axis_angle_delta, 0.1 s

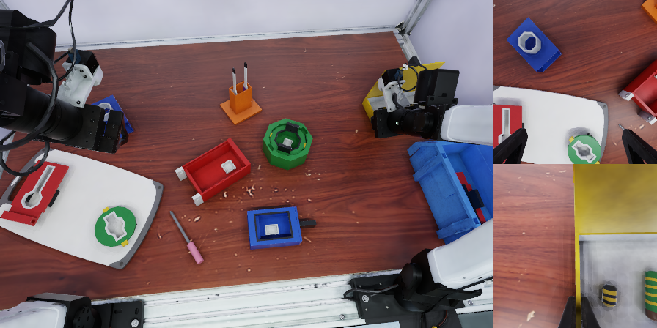R 398 -361 22, 61 6 -79, 10 -100 0, 4. L 309 249 187, 37 -7 -92, -26 -97 -3, 95. Camera 10 11 617, 44 -5 -90, -9 -100 0

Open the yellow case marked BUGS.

right position: -0.9 -0.1 0.1; rotation: 0.00 -0.09 1.00 0.6; gripper: 0.0
left position: 0.0 0.0 0.0; rotation: -0.21 -0.89 -0.39 0.1; gripper: 9.6
